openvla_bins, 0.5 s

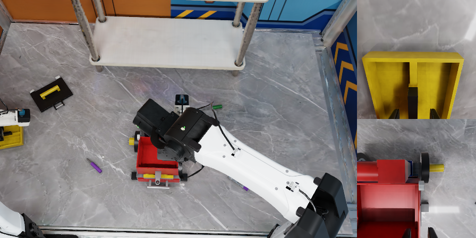R 3 70 775, -1 14 99, 100 3 0, 18. L -525 44 919, -2 43 90, 23 88 -42, 30. Camera 890, 2 -43 -90

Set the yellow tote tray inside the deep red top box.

128 128 128 128 128 128 51 128 129 129 128 128 128 80
